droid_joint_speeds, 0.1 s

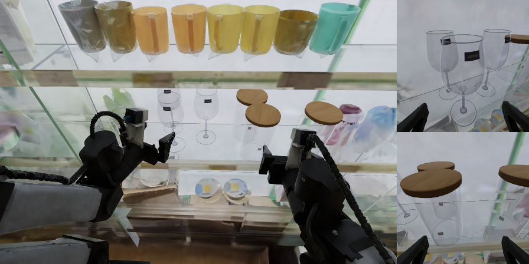R joints 20 29 2 16 23 5, 267 -202 108, 98 -5 -17, -5 -100 -2, 93. L joints -9 69 8 55 15 1, 322 135 119, 91 -41 -9, -41 -91 0, 93. Camera -88 0 513, 72 4 -69, 4 -100 -1

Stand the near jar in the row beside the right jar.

[0.04, 0.23, 0.02, 0.22, -0.13, -0.03, 0.00, 0.00, 0.00, 0.00, 0.00, 0.00, 0.00, 0.00]
